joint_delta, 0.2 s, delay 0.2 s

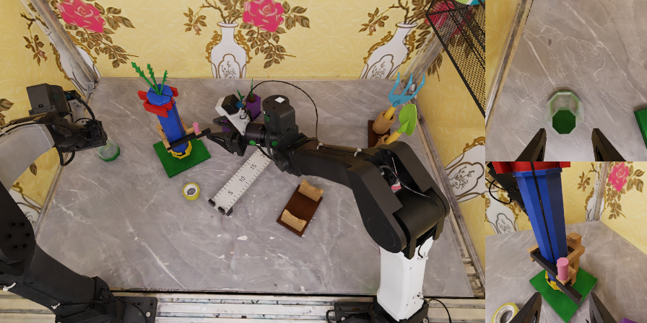R joints 31 121 73 32 -40 -10, 419 83 162, 28 94 -21, 96 -29 -1, 44. L joints 16 103 71 -27 2 1, 427 426 105, 50 11 -86, 25 -97 2, 45. Camera 10 -9 726, 49 3 -87, 2 -100 -2

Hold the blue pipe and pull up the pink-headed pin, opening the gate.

R500497500500500500501 L506433467575589443501
